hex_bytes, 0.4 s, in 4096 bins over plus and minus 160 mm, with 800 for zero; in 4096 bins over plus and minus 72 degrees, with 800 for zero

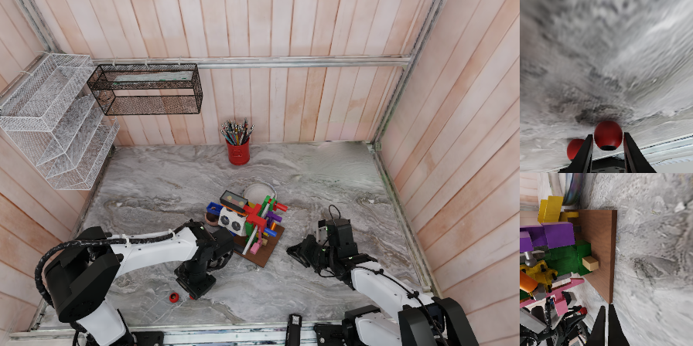R 91 799 347, -71 59 39, 52 81 -27, 1. L -196 834 238, -17 96 -22, 76 -1 -65, 27. Camera 858, 0 77 63, 100 1 0

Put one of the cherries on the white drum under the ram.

800800800800800800FBC7B07C462A8138367ECC39
